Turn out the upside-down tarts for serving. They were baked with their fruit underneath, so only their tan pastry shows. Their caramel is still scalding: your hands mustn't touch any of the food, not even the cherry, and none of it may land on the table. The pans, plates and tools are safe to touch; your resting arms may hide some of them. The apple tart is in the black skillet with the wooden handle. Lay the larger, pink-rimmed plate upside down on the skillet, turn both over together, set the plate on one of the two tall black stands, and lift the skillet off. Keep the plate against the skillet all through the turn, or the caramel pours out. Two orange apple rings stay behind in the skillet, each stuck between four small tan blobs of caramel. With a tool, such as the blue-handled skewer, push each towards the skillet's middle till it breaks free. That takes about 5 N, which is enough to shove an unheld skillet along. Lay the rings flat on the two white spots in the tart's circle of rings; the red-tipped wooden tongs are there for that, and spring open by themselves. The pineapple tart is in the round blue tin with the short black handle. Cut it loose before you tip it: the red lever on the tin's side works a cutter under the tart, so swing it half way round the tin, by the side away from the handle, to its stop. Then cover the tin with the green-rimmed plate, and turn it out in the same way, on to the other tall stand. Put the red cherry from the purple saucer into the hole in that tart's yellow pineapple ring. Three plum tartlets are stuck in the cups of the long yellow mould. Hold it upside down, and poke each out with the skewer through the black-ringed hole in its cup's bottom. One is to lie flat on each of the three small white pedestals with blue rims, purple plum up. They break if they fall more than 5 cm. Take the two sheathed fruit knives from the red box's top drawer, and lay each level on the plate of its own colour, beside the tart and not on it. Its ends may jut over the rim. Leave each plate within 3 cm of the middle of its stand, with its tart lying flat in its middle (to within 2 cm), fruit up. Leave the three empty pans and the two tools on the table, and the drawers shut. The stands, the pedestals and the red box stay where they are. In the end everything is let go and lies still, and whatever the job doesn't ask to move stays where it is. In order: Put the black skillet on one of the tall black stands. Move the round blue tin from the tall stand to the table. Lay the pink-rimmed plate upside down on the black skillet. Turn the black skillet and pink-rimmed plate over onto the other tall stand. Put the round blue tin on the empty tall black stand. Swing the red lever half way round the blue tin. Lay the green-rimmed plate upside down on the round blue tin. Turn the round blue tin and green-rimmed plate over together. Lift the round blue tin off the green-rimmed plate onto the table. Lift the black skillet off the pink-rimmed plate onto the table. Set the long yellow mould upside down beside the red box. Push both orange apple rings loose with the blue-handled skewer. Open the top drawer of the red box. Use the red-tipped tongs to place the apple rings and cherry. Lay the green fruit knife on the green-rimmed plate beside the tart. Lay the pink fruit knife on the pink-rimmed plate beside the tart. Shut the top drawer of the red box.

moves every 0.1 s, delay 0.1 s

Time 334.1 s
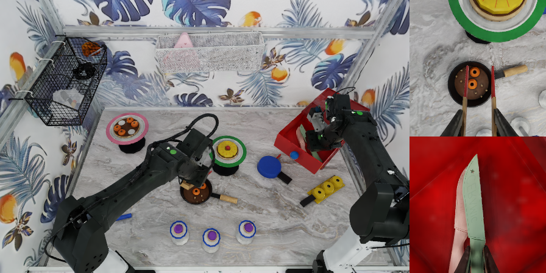C551 R598675376496593536599500511015 L496683349522592533586498449036

R493479499506495500490 L492513491504493497500
R494474500507496500490 L492517492504493497500
R495471500508497500490 L488525488503492497500
R496474500507497500490 L492515493503494498500
R496471500508497500490 L497516499504495497500
